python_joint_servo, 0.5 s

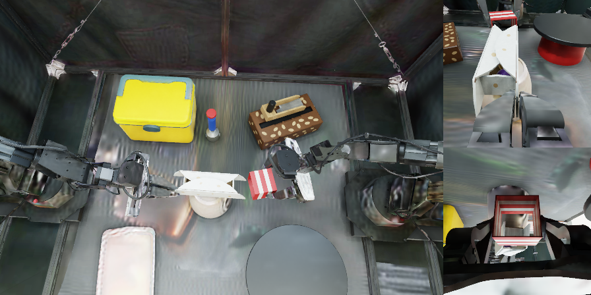R joints -16 -21 53 55 27 -74, 16 -126 138, -20 69 -70, -97 -25 3, 59. L joints -4 -15 67 -7 -28 3, -19 103 136, -3 -91 -40, -100 2 4, 3. Camera -189 -24 871, 37 2 -93, 6 -100 0
right.servo_j([-0.285, -0.375, 0.922, 0.960, 0.480, -1.287])
right.gripper.move(0.059)
left.servo_j([-0.070, -0.264, 1.161, -0.114, -0.489, 0.049])
left.gripper.move(0.003)

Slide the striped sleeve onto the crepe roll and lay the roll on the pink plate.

right.servo_j([-0.173, -0.356, 0.893, 0.825, 0.360, -1.046])
right.gripper.move(0.048)
left.servo_j([-0.071, -0.264, 1.161, -0.114, -0.489, 0.049])
left.gripper.move(0.000)
